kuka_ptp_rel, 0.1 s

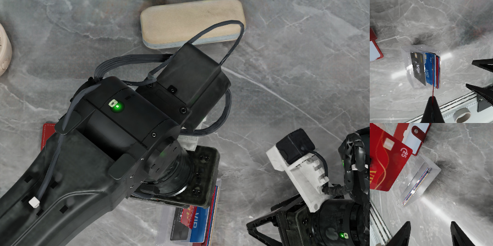R joints 21 77 42 -25 -32 7, 254 -116 94, 20 65 -74, 44 -73 -52, 53. L joints -42 117 110 -73 13 -27, 291 -12 144, -5 -26 -96, -28 -92 27, 0. Camera 156 1 752, 34 -2 -94, -6 -100 0

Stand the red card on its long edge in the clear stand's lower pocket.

R: PTP_REL {A1 0.06, A2 0.25, A3 0.48, A4 -0.79, A5 0.21, A6 2.20}
R: GRIP(46.9)
L: PTP_REL {A1 -0.47, A2 0.85, A3 1.00, A4 -1.25, A5 -1.63, A6 -0.36}
L: GRIP(0.0)
